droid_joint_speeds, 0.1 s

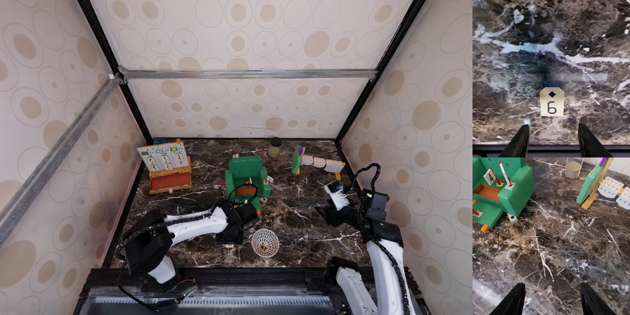R joints -17 42 41 -50 -30 -33, 222 -281 178, 66 34 -67, 47 -88 1, 55. L joints -60 91 56 -55 0 -58, 134 82 50, 0 0 -100, -1 -100 0, 51. Camera -123 63 884, 64 -1 -77, -1 -100 1

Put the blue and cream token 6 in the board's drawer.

[0.00, 0.00, 0.00, 0.00, 0.00, 0.00, 0.42, -0.01, 0.07, -0.07, 0.10, 0.00, -0.01, 0.46]
